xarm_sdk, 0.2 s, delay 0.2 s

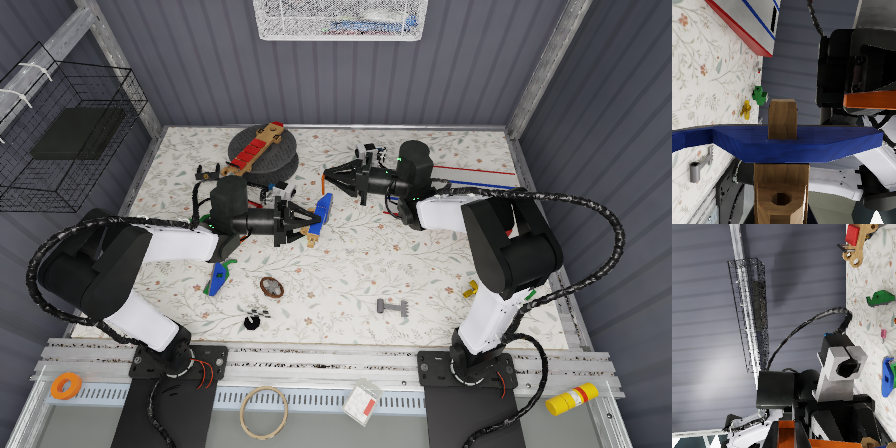R 344 -10 224, 17 99 -1, -12 1 -99, 9. L 258 18 164, 9 -99 -14, 10 -13 99, 22. Camera -189 -47 818, 56 3 -83, 3 -100 -1
right.set_servo_cartesian([344.2, -10.0, 224.3, -90.8, 6.6, -9.7])
right.set_gripper_position(80)
left.set_servo_cartesian([258.4, 18.4, 164.0, 98.1, 5.2, 5.9])
left.set_gripper_position(198)

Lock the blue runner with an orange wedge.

right.set_servo_cartesian([333.1, -14.0, 249.5, -86.6, 0.4, -8.2])
right.set_gripper_position(0)
left.set_servo_cartesian([262.1, 17.5, 192.1, 93.6, -0.6, 7.0])
left.set_gripper_position(0)
